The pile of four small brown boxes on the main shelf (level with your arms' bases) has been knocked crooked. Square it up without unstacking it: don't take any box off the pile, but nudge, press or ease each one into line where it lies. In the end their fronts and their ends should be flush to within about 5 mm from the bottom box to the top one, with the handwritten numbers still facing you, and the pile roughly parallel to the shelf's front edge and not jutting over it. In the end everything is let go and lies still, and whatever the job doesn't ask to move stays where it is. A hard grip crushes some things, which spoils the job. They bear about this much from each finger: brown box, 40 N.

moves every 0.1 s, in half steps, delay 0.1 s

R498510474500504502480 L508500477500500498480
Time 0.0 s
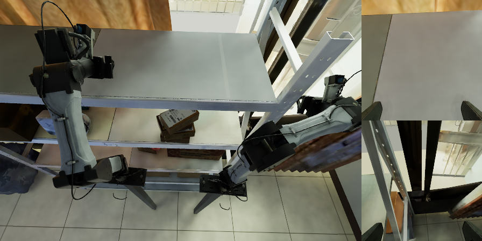C559 R625635357507552585600500491093 L432609376506555583600502492092

R497520447498510504480 L516500455500500496480
R487524428498514504471 L522496434505500494471
R477514422500514500479 L525488424509500495480
R469506421502514496490 L528490420509502493490
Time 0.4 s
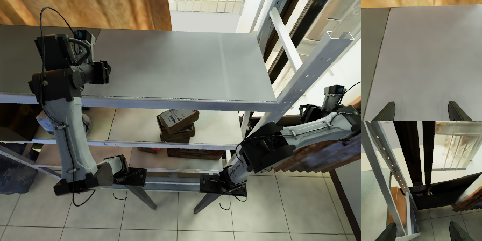C559 R625642348510556582598506483053 L434609368506555583600501493054

R477498448505508494500 L523494448507502495500
R468502453504508496480 L525498452505504492480
R457508450504510498480 L525504446503504490480
R448514439502514500491 L530506435505504490490
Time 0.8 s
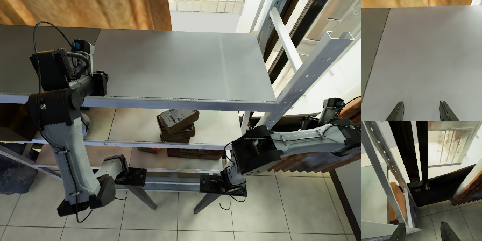C559 R621645339516556581597507476038 L437609359506553585600500492038

R460500460502508496500 L527496450507504493500
R453500469502508496479 L525502448507504491480
R441508470502510498479 L523514446503502490480
R427514463502514502490 L528518432505506488490
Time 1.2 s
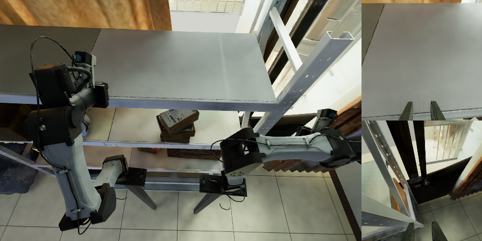C559 R614648331521558579595509469018 L440610350509551585600497491018

R448502475502510498500 L523506450507504491500
R447506485502508498487 L520516454505504490487
R437516488502510502487 L520530454501504488487
R421520488502512504500 L526540442499506486500
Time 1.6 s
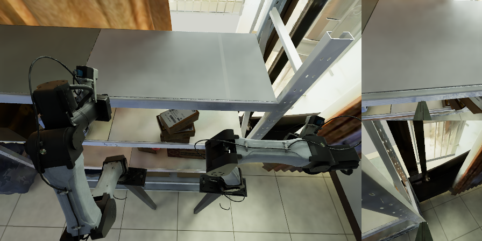C559 R604651327525558577592510463000 L444614341513549586599494488000

R445510491502510500500 L522522454503506488500
R448514497502508502500 L524528462501508488500
R440524500501508508500 L527544466497510486500
R425534503501510512500 L532556461498512484500
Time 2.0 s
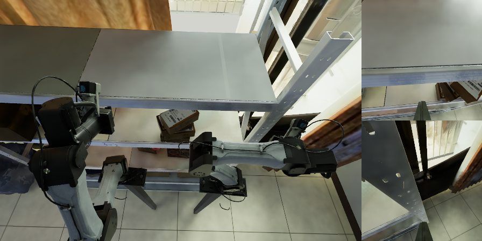C559 R591655326527559576591512459000 L446621334517550585598489487000

R447520503501508506500 L527536468499510486500
R449524507501506510500 L527536472499512486500
R443534511503502514500 L528548477495514485500
R426542515502502516500 L531560473494514483500
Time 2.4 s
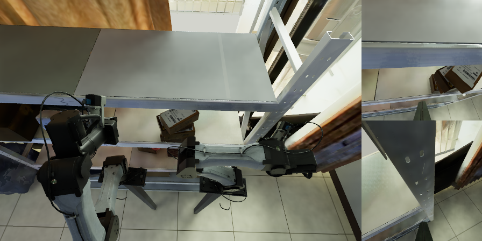C559 R583659326528560575589513457000 L449629330522551583597484484000

R447526511503502510500 L524538476497510486500
R447528511503498514500 L526540478497512486500
R442536515504494520500 L526550480495512485500
R428546517504490522500 L528562479493514485500
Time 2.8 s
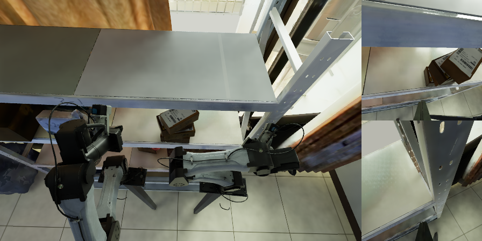C559 R573664328522560576589518459000 L452638327529553580596478481000

R449530513504494516500 L524540484495512487500
R455530512502492520500 L526546484493512485500
R452534516502488522500 L527558487491514485500
R448538515502484522500 L528564485491514485500
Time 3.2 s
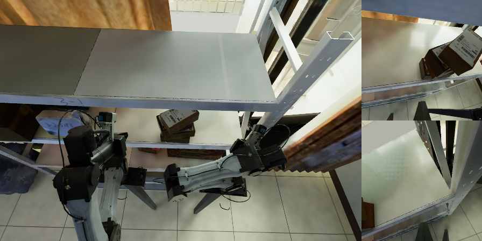C559 R564671331509561579591527468000 L454648326535556575593472478000

R450536515500486524500 L529566491490516483500
R456534516500484526500 L533570495488516481500
R458532516498486526500 L530564499488514481500
R462532519496486526500 L531558511490514479500
